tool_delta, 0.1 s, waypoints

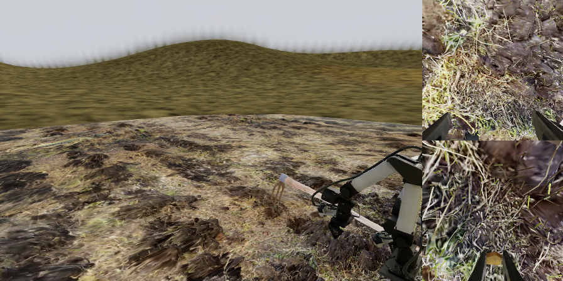R 914 799 1058, -1 100 0, 10 0 99, 17. L 624 671 1063, 8 96 26, 74 -23 63, 91. Camera 876, 0 20 98, 100 0 0

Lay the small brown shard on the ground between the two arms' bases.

R493501523499497500483 L500500499500500500501
